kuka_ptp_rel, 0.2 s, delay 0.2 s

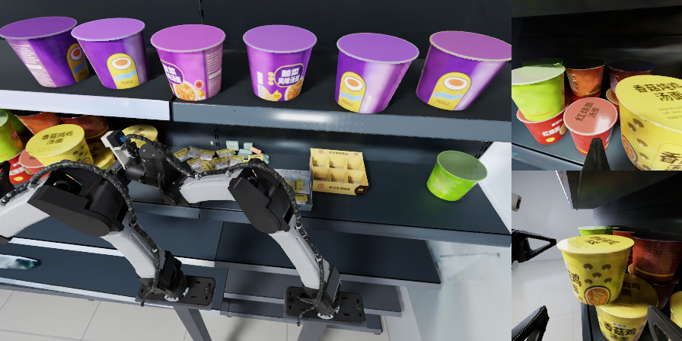R joints 69 124 93 36 -9 2, 207 411 173, 20 98 9, 98 -20 -1, 93. L joints 94 99 69 31 81 1, 135 616 198, 97 23 0, 23 -97 -2, 0. Camera -277 -49 657, 71 8 -70, 11 -99 0

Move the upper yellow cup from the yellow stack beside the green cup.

R: PTP_REL {A1 -0.39, A2 0.12, A3 0.48, A4 1.41, A5 0.41, A6 -0.52}
R: GRIP(93.2)
L: PTP_REL {A1 0.00, A2 0.22, A3 -0.56, A4 2.67, A5 0.00, A6 -2.10}
